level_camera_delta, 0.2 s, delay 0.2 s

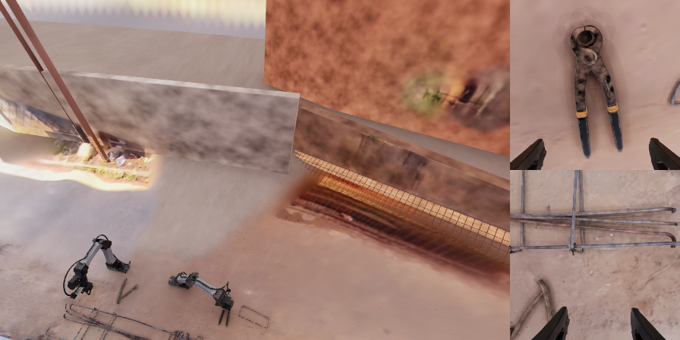R -1345 2064 662, -9 92 -39, -98 0 22, 55. L -244 2215 605, 10 99 -4, 94 -11 -33, 92. Camera 2292, 0 71 70, 100 0 0

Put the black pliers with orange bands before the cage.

R500500500 L505515501500489499501
